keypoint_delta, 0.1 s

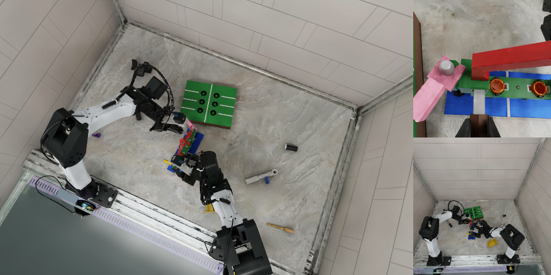R -109 931 147, -78 50 37, -43 0 -90, 46. L -106 921 276, 65 68 -34, -39 -8 -92, 15. Camera 1012, 0 97 26, 100 0 0

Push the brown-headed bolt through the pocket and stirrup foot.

R499500500479500457519500540 L515500494507499514496496487
